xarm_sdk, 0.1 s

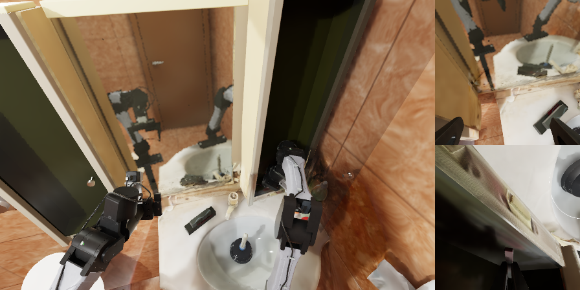R 421 -275 146, 18 29 -94, -91 41 -5, 5. L 280 176 316, 84 1 -54, 0 -100 -1, 92. Camera -69 -60 895, 71 -1 -71, -3 -100 -1
right.set_servo_cartesian([421.2, -274.5, 146.4, -177.1, 19.6, -113.2])
right.set_gripper_position(47)
left.set_servo_cartesian([279.5, 175.9, 316.5, -178.5, -57.0, -1.2])
left.set_gripper_position(850)

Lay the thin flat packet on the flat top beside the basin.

right.set_servo_cartesian([417.0, -275.9, 154.3, -176.8, 19.4, -113.1])
right.set_gripper_position(1)
left.set_servo_cartesian([279.5, 175.9, 316.7, -178.5, -57.0, -1.1])
